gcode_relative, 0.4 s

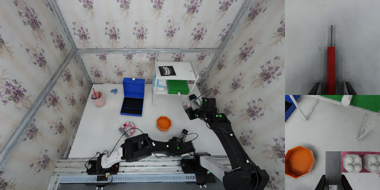R 295 -261 209, 65 22 -73, 31 -95 0, 21. L 158 -219 14, 58 -37 -73, -55 -83 -2, 34. Camera -119 65 882, 63 -2 -77, -1 -100 1

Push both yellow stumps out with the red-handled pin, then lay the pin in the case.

T1 G91 G1 X0.3 Y0.0 Z0.3 A0.0 B0.0 C0.0 S0.0
T2 G91 G1 X0.2 Y0.2 Z0.5 A0.0 B-0.1 C0.3 S0.0
